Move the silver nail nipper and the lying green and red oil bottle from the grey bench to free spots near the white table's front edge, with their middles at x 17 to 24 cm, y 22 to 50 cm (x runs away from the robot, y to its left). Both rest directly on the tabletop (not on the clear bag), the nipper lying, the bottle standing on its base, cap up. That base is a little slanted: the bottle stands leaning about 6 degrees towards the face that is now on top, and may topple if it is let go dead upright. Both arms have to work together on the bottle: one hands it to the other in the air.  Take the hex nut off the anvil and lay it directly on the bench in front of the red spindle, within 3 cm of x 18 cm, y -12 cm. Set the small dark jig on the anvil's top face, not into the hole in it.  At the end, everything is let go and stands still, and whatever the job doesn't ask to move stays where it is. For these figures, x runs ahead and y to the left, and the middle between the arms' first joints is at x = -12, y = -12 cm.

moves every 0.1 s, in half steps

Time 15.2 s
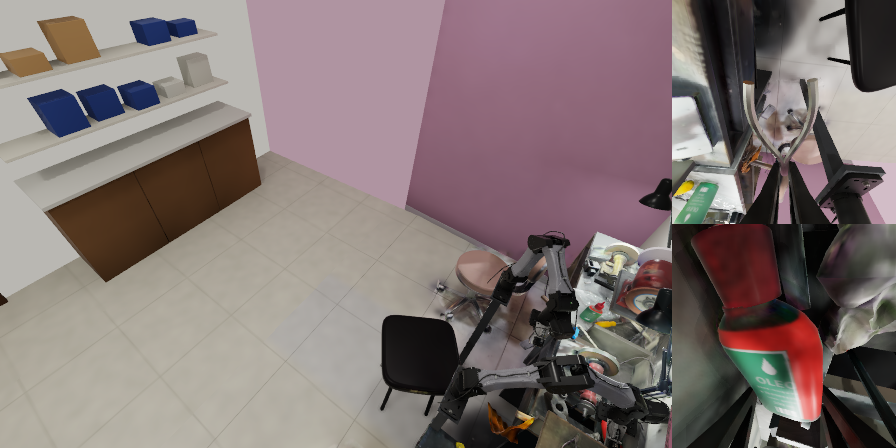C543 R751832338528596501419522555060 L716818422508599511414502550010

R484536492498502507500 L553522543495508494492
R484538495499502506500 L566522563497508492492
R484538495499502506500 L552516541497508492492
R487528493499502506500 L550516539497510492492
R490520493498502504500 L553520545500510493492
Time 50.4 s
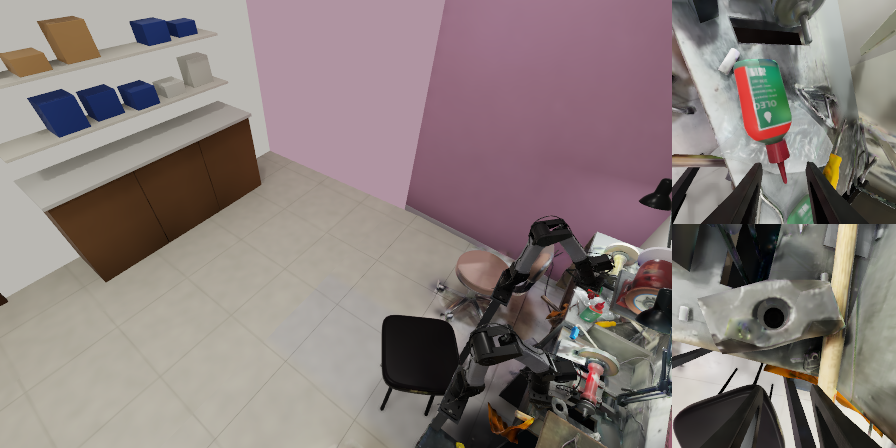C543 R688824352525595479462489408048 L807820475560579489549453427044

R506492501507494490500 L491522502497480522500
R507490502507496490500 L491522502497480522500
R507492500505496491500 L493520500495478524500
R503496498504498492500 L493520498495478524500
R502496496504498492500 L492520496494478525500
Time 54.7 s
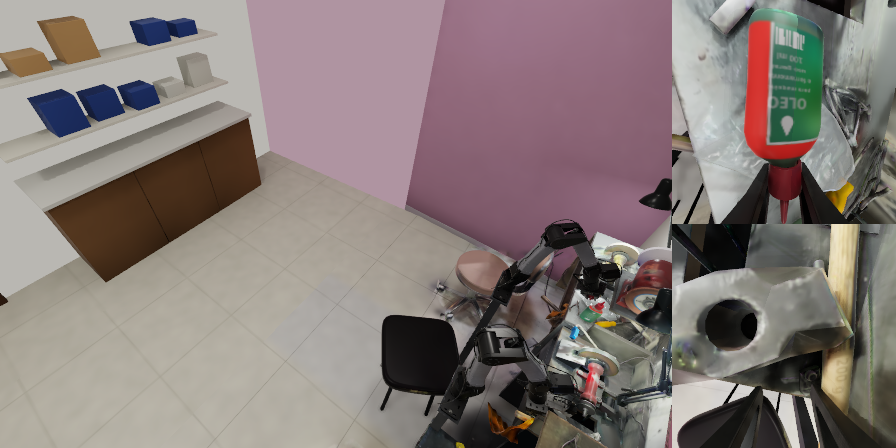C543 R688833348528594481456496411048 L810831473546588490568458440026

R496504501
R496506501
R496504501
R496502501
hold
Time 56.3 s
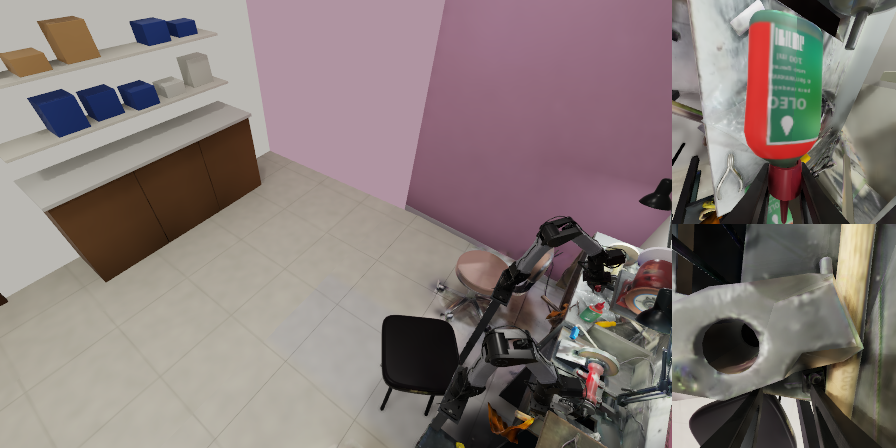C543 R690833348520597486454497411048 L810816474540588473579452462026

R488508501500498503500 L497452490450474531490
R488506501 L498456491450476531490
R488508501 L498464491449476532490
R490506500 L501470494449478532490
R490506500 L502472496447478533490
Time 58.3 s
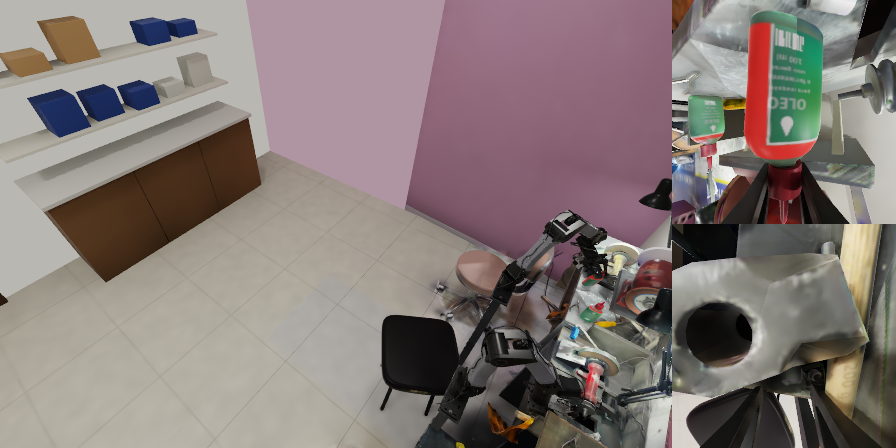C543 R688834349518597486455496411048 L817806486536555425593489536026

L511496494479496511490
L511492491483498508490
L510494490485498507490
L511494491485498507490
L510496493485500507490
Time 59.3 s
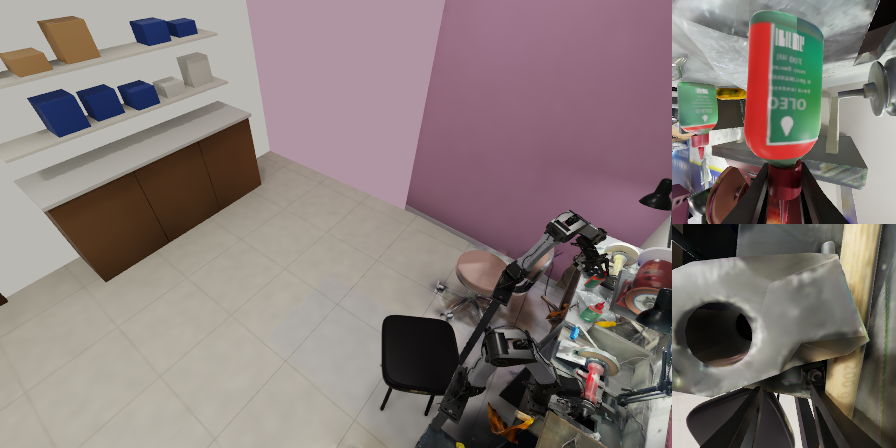C543 R688834349518597486455496411048 L819805485536549421592495538026

L495504496
L496504498
hold
hold
hold
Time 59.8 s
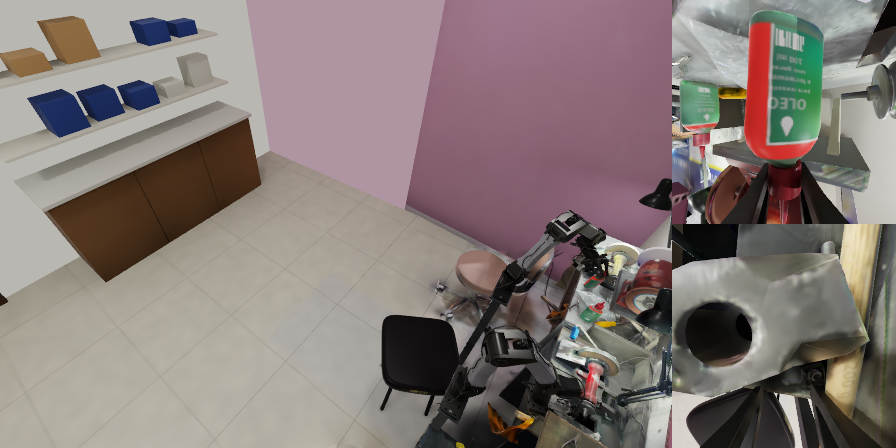C543 R688834349518597486455496411048 L818806485535549421592496538026

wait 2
R501500502504500495500 L498514501501500502490
R502500503507498490500 L496526501501500504490
R509500505504498492500 L496530501
R525498506498500494500 L496530501
R532498508 L496526501
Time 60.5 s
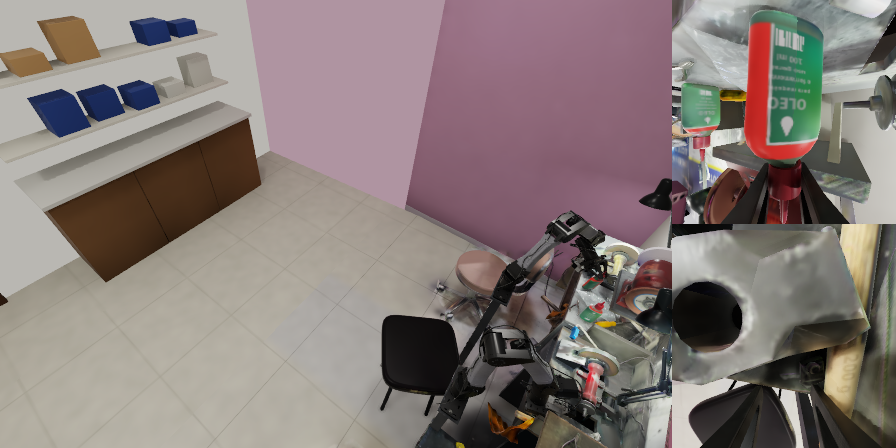C543 R687834349519597488455498411048 L818808485534550420592499539026

R535498509 L496524501
R529500508498500494500 L494526499
R519502508498502491500 L496528501
R520500507499500488500 L496528501
R522498509499500488500 L497528500
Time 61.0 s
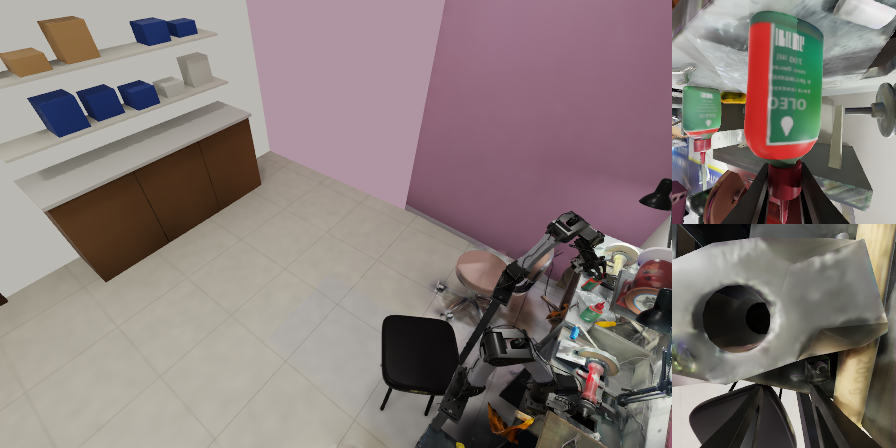C543 R688834351521597488456498410049 L818809485534550420592500539026

R520498510499500488500 L498518501
R521498511499500488500 L501510502504500495490
R519498508499500488500 L502508503505500494490
R519498508499500488500 L501508502505500494490
R520498510499500488500 L501508502504500495490
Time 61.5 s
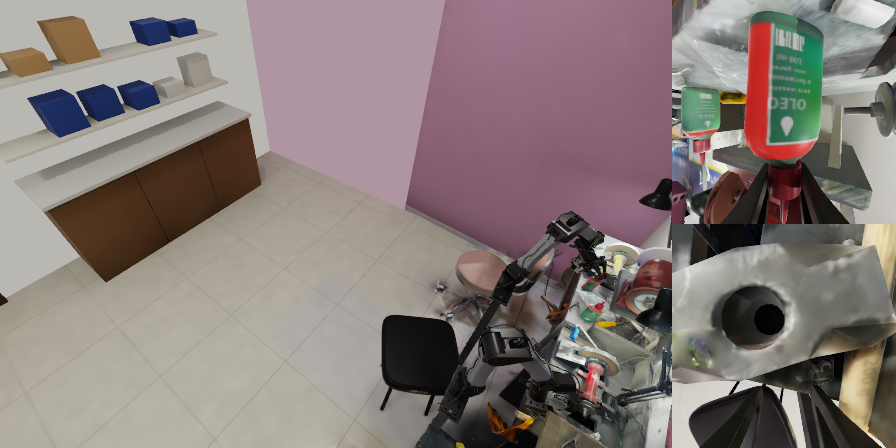C543 R689834352524596488457499410049 L818809485534549420592499538026

R519498508500500493500 L500508503504500495490
R520500503 L500508503505500496490
R517500499 L498508501
R517500499 L498508501
R517500499 L498508501
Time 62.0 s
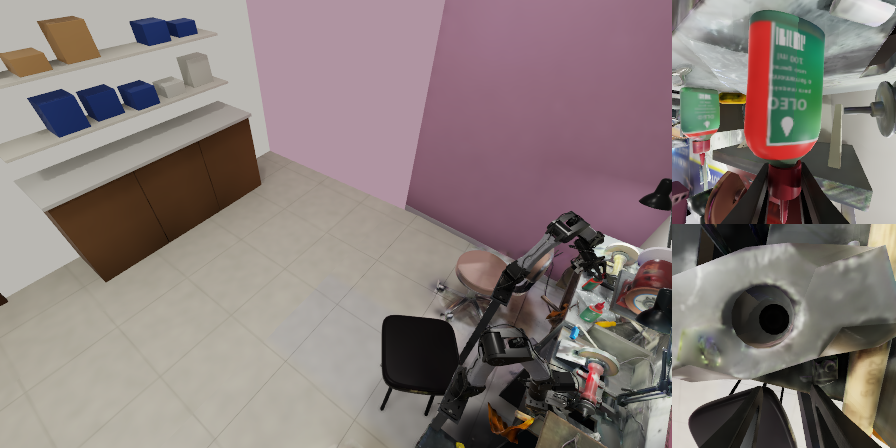C543 R689834353525596488458499409049 L818810484534548420592498538026

R517500499 L498508504
R517500499 L498508504
R516500501 L496508505
R513500500 L497506502
R508500501 L497508502
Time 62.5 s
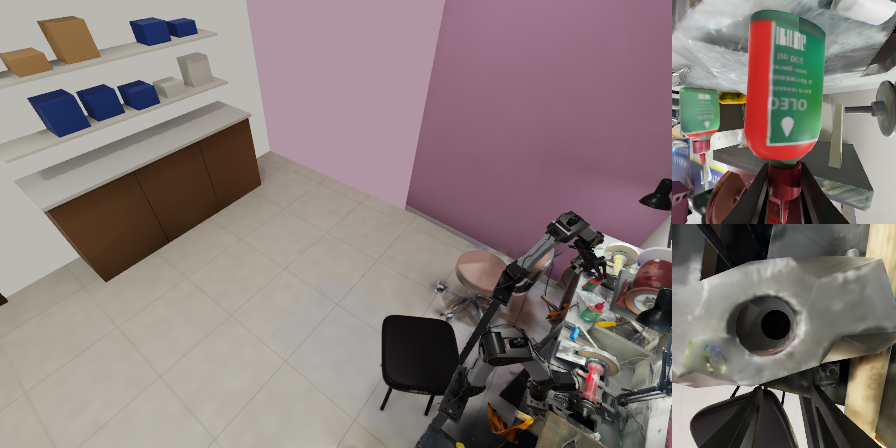C543 R691834353526596488457500410049 L818810484535548419592497538026

R508500501 L498506504
R506500501 L499506506
L498506504
L500506503
L500504503
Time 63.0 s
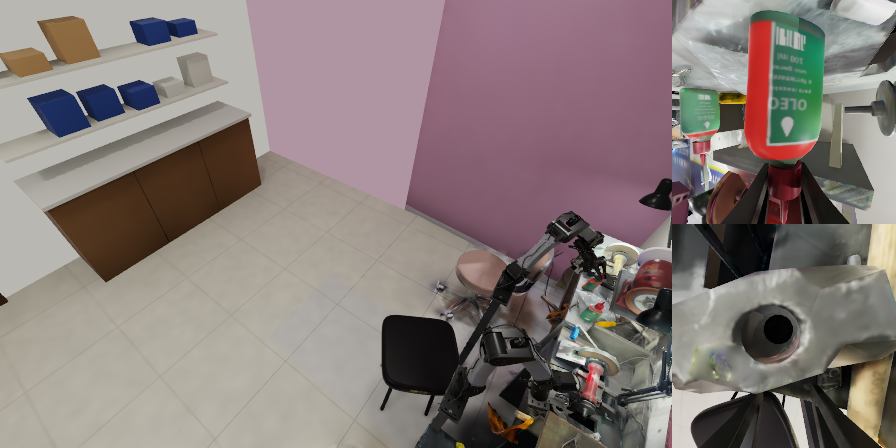C543 R692834353527595487457500410049 L818810484535548420592497538026

L500504503
L500504503
L500504503
L500504503
L500504503
R501482502 L498498497
R504464505498500497500 L497490492
R489462499493502498484 L498496497501500502514
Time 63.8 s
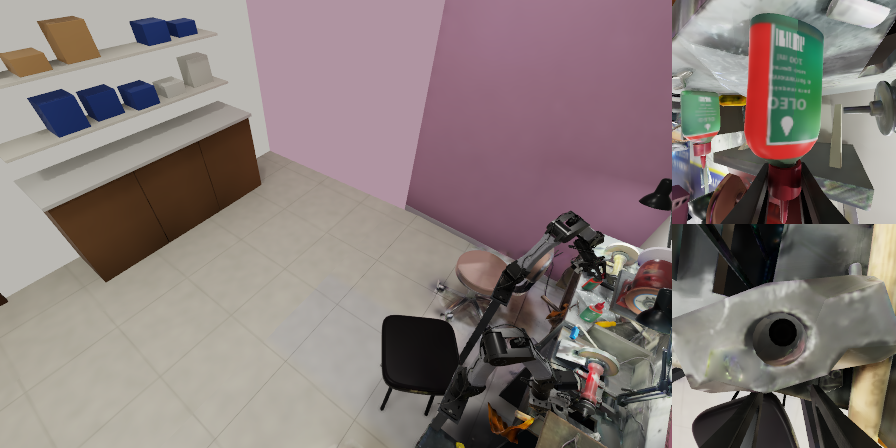C543 R693833354528595488458501409045 L818810485535550421592496538027

R467468490489506499484 L501500502500500500506
R472470464484510495491
R478480441478512491500 L504488495490500497500
R481496439479512496500 L503484490486502495514
R485504444480510497500 L501482489485502497515
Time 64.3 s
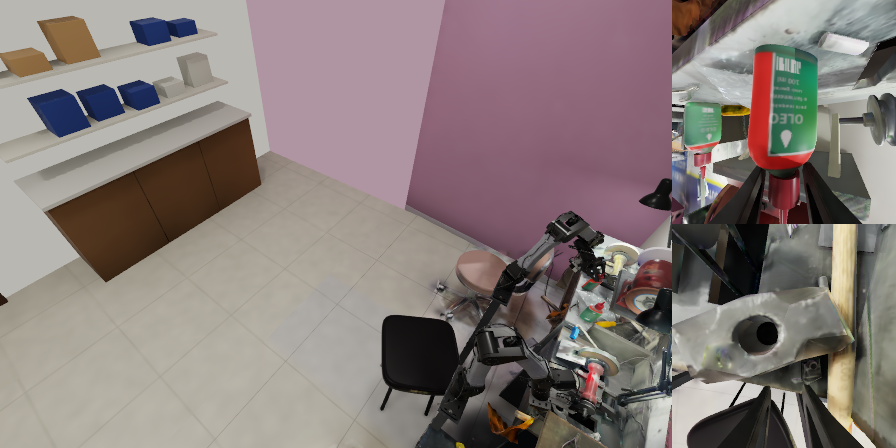C543 R691829349531593481453497412033 L817813486535556425592495539041

R498494458484506495500 L501472502484502495509
R506490468487502493500 L499464516481502495500
R503492475488502494500 L494460525482502496500
R499494478489502496500 L494458528482502496500
R495496481492502499500 L485460524482502499500
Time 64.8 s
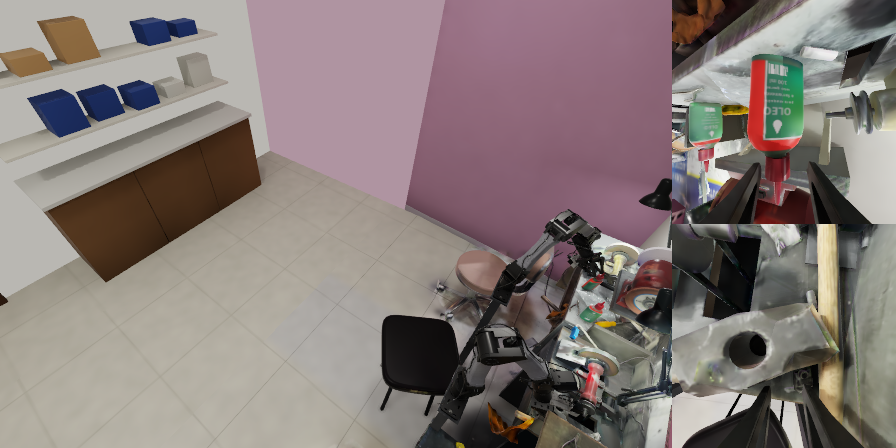C543 R693829347534591477452496412033 L817810492537556426592493540046

R492496483492500499500 L480460523483504501500
R492498483493500500500 L478458524481504502500
R492498483493500500500 L481456522483504501500
R491498485493500500500 L481462515481504502500
R494496489 L482466506481504502500
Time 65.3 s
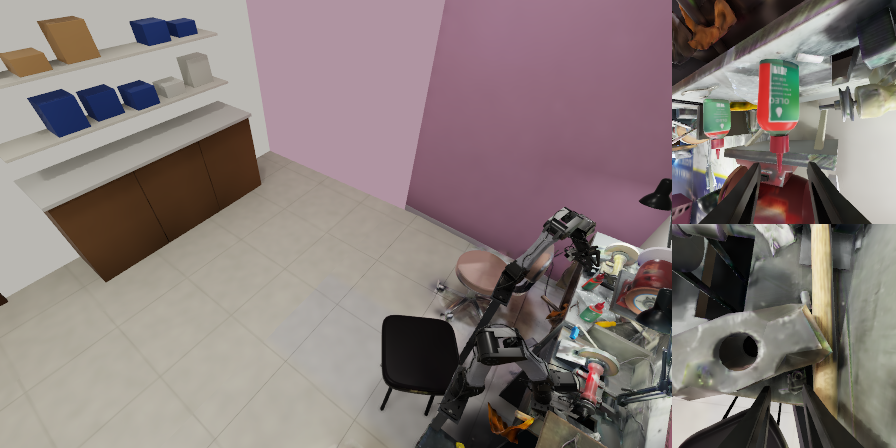C543 R692829346533591475452493413033 L813806499536556425592493539046

R496496495 L485470504481502502500
R500492497 L492474499481502502500
R502494499 L494472499483500501500
L497470500483500501500
L495468504482500499500
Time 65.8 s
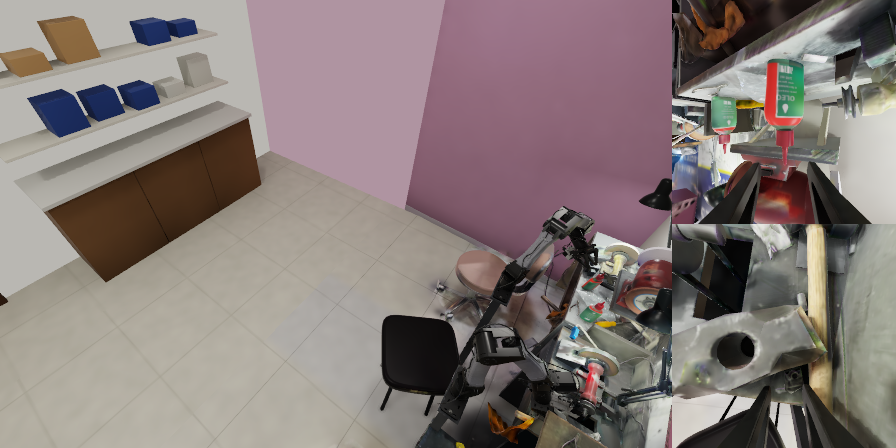C543 R692828345533590474452492413033 L811804500534556424593494537046

L496466505482500499500
L498470501482498499500
L499476496481498502500
L501478492481498502500
L504476492483498501500
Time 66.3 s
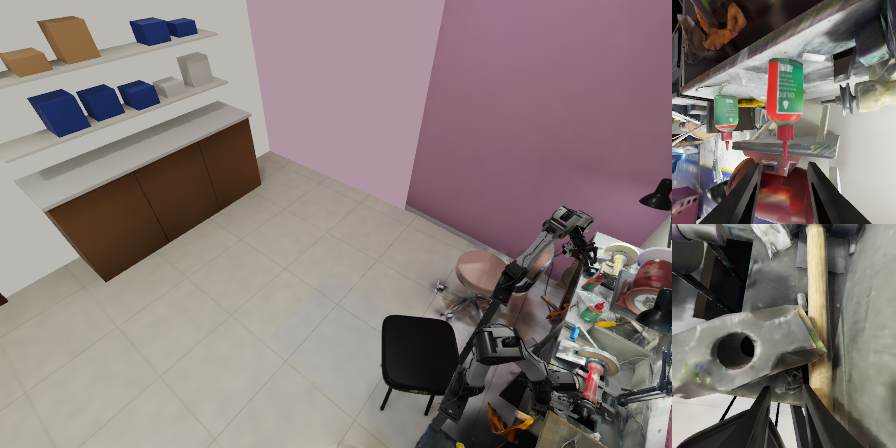C543 R692828345533590474452492413033 L810803501534556424593494537046

L505478494483498501500
L505478494483498501500
L504478492484498499500
L502482493484498499500
L502486493489498499500
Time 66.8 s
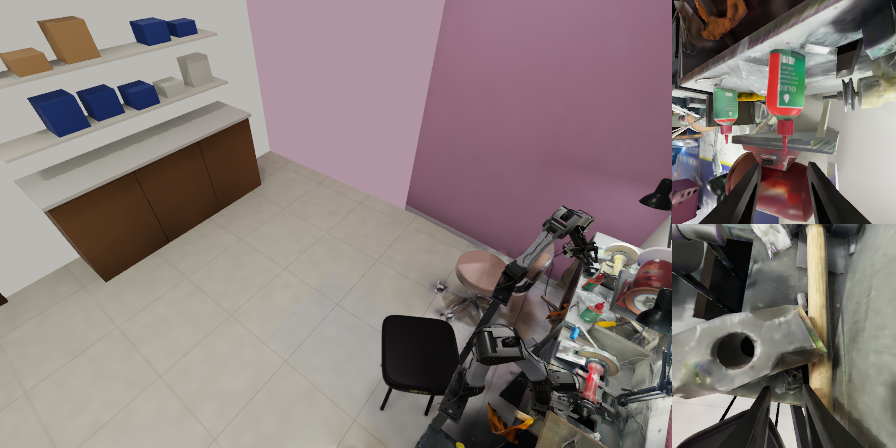C543 R692828345533590474452492413033 L811801501534552422593496538046

L503490498493498498500
L502494499
hold
hold
hold
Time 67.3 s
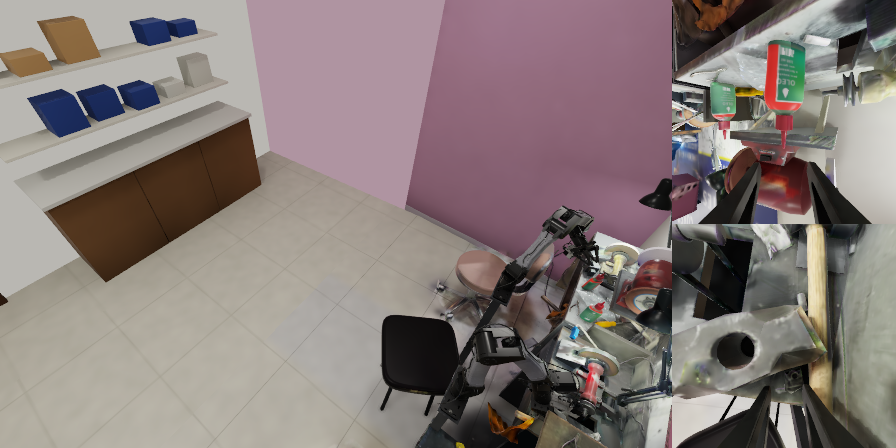C543 R692828345533590474452492413033 L811800500535550420592496538046

hold
R500502490498502504494
R501506479495502509494
R505508476496502511500
R507508480495500514500
R501518494499498511500
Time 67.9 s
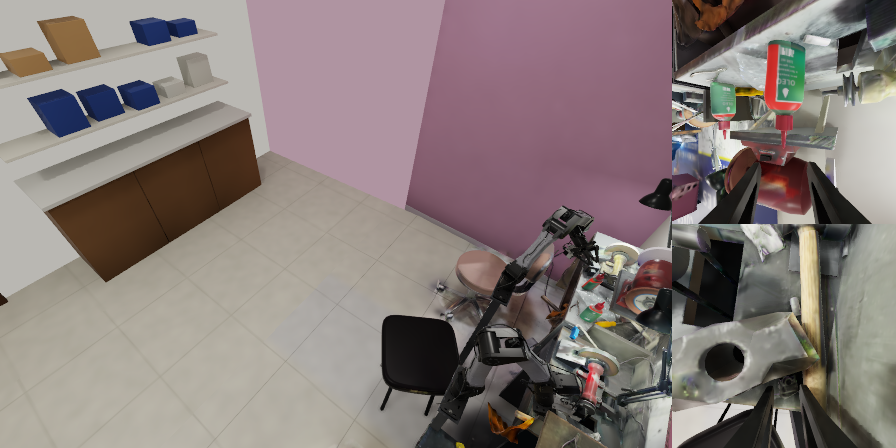C543 R692828343531591472451490413027 L811800500535550420592496538046

R491532505502496509500
R490536507502496509500
R489540506502496509500
R490544507503496508500
R489548509508494507500
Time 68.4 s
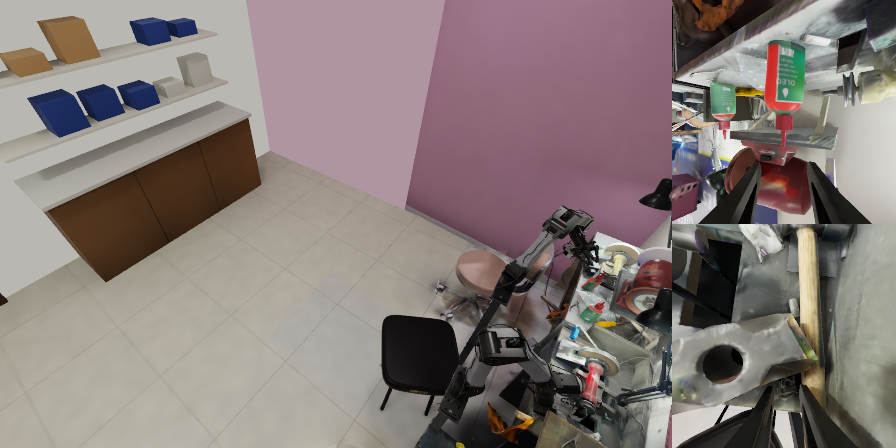C543 R692828342531591471451489414027 L811800500535550420592496538046

R490550510509494505500
R490554510510494507500
R494546515513490500500
R498538517515488496500
R499540521518486497500
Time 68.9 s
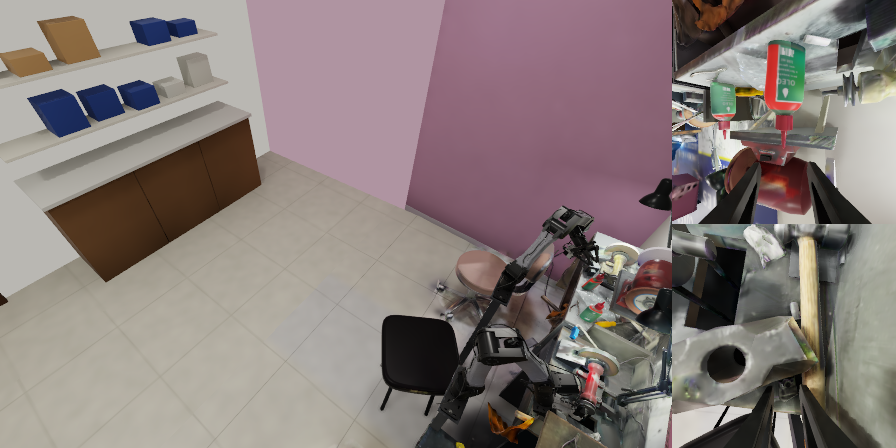C543 R693828342534589471452490413027 L811800500535550420592496538046

R497544525520486500500
R491554525521488504500
R490562526520488507500
R487568525523490510500
R487568525523490510500
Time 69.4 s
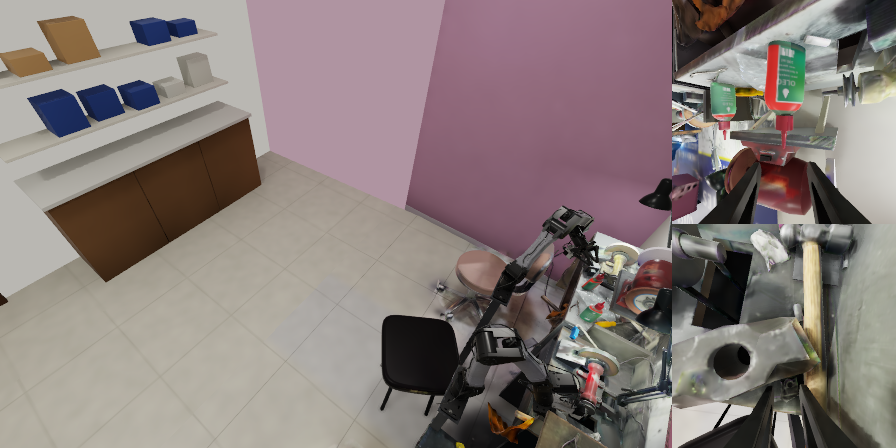C543 R693828343536589471453491412027 L811801501535550421592496538046

R494558525520490507500
R498550524519492505500
R498550524519492505500
R498550524519492505500
R498550524519492505500
R498550524519492505500
R498550524519492505500
R498550524519492505500
R498550524519492505500
R498550524519492505500
R499520516507498502500
R499488508494506502500
R496492508488510494500
R490496507483512488500
R488498501481512482500
R492496493480514477500
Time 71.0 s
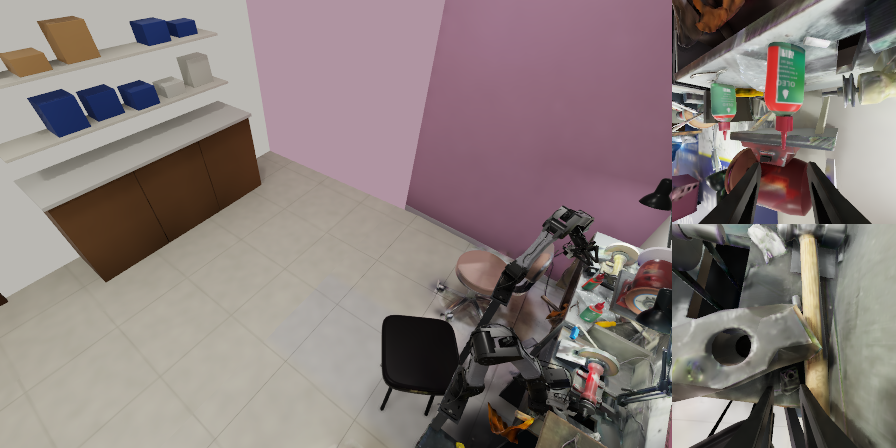C543 R690829344537586465451486414027 L811801501535550421592496538046

R503502490483512481500
R507512492486510485500
R508510494490508490500
R506514495494506495500
R505516496498504497500
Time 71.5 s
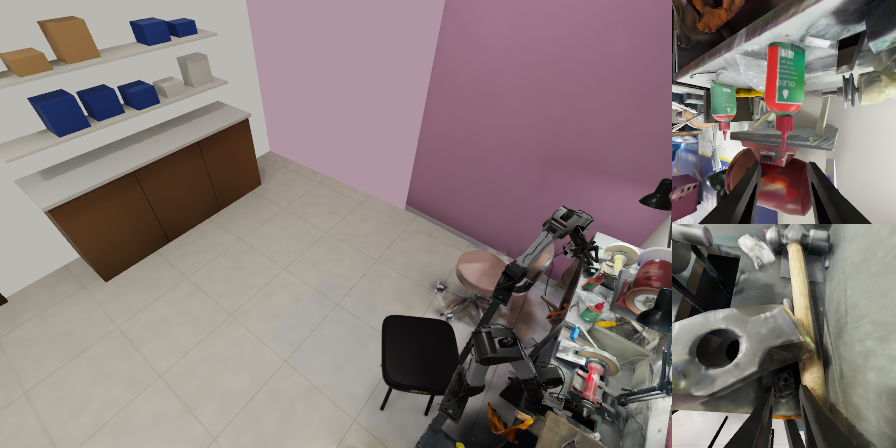C543 R691831343541581458447484417027 L811801501535550421592496538046

R502518499
R500518500
R500518500
R500518500
R497520500
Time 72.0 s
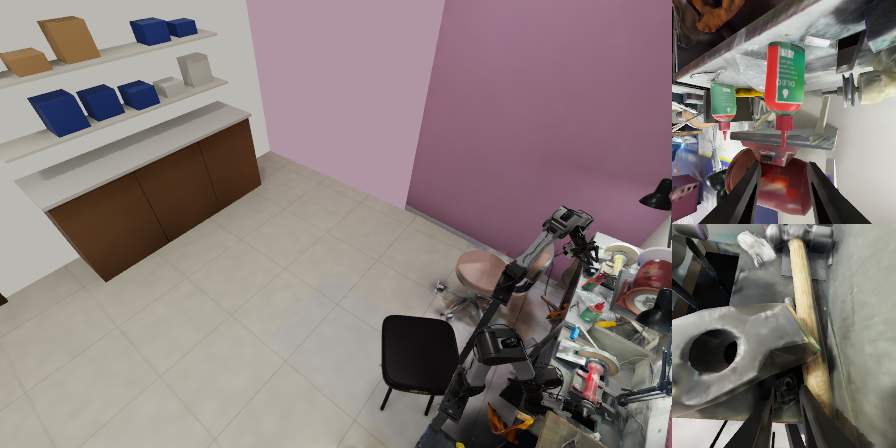C543 R691833343542580458446484417027 L811801501535550421592496538046

R497522500
R504508502
R511496501500500497500
R507496502
R507498502
R507498502
R507498502
R507498502
R507498502
R507498502
R507498502
R506498501
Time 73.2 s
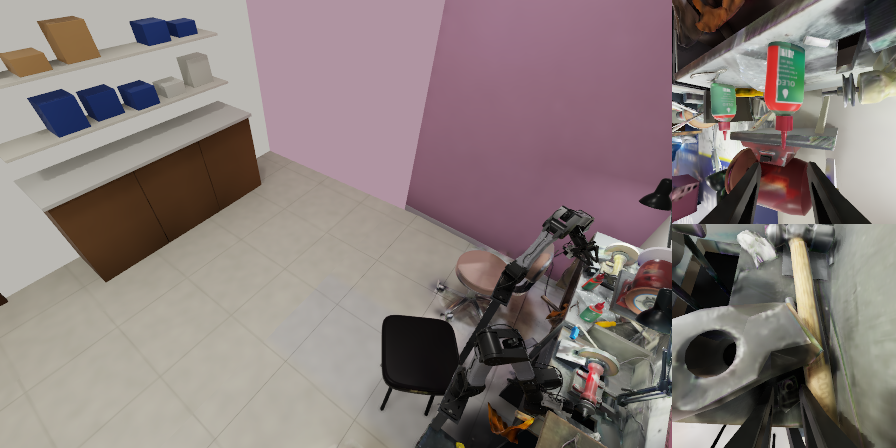C543 R692833343543580458446485417027 L811801501535550421592496538046

R504498499
hold
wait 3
R496502501503498498500
R494504502506494495500
R495504506509490495500
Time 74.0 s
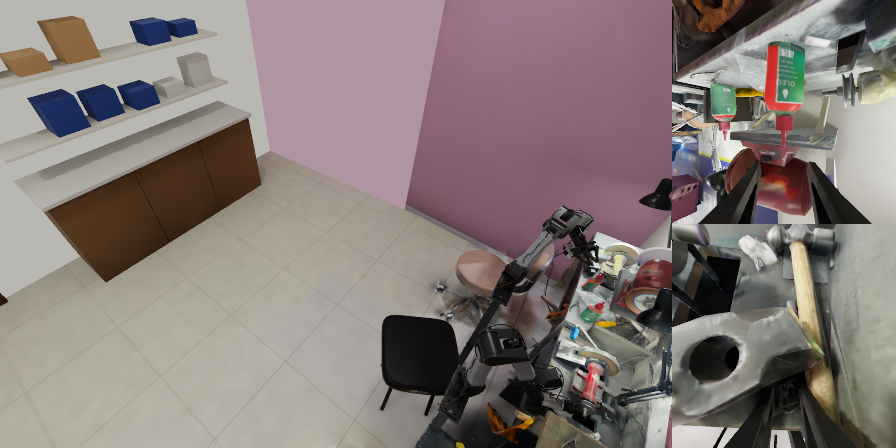C543 R692833343543580458446486417027 L811801501535550421592496538046

R495506509512488496500
R497502512514486495500
R498502514514484495500
R504500512512484496500
R511496511510486497500
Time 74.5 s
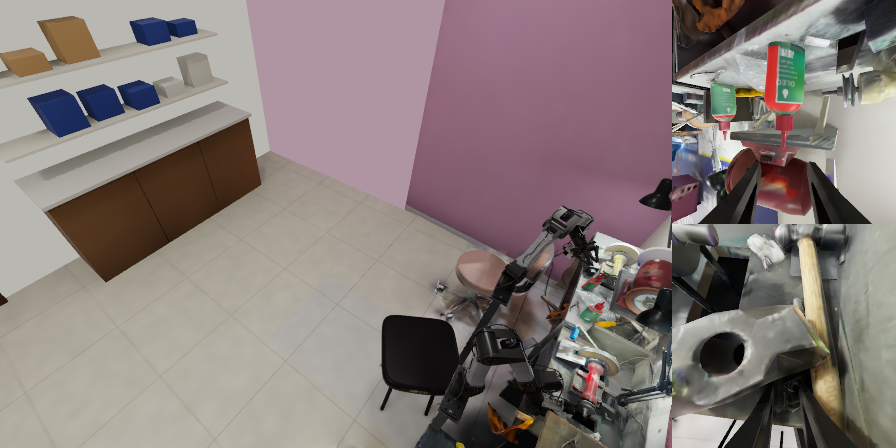C543 R693833344547582466449494414027 L811801501535550421592496538046

R509498511510486500500
R506502511508488501500
R503504513508486504500
R501506514509486505500
R497510515506488505500
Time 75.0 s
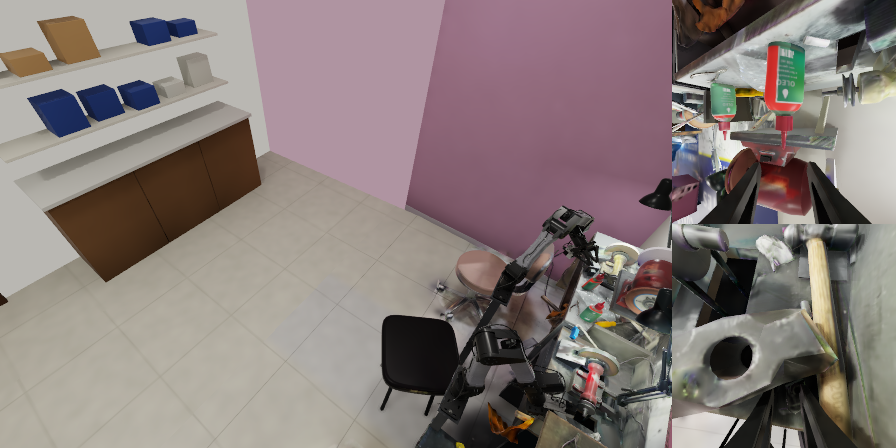C543 R694833345548583471451498413027 L811801501535550421592496538046

R491512515505492504500
R490512513502492503500
R491512512502492503500
R491512512504494505500
R491512512504494505500
R491512512504494505500
R491512512504492505500
R490510510502494503500
R490510510502494503500
R490510510502494503500
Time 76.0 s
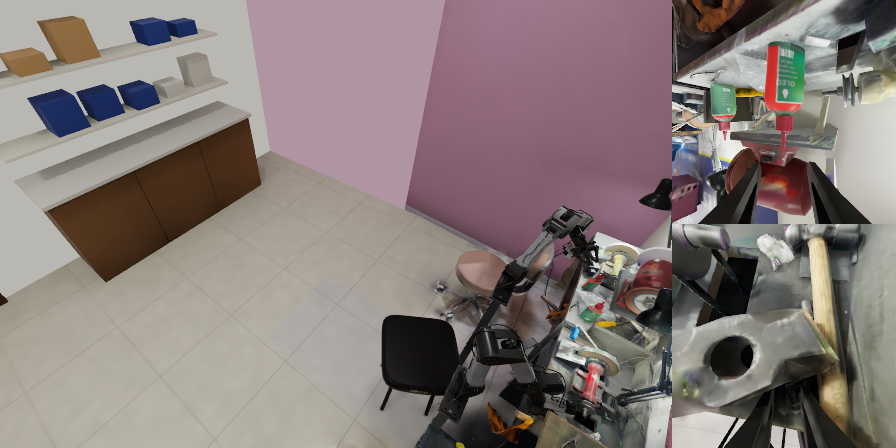C543 R694833345548583471452497413027 L811801501535550421592496538046

R492510509502496503500
R496500511503496500500
R503488513
R501492514
R498498514504498505500
R497502512502500506500
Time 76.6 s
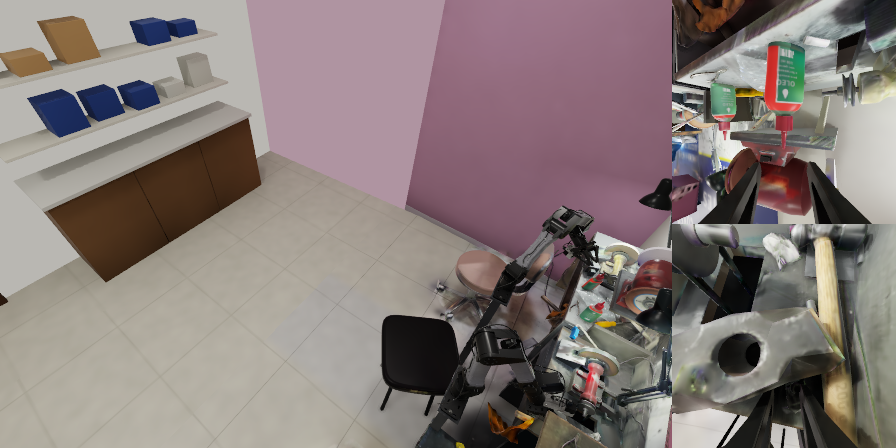C543 R694833346549583472453498412027 L811801501535550421592496538046

R494506512503502508500
R497506512502502509500
R496504511503502508500
R495504509503504508500
R496504511503504508500
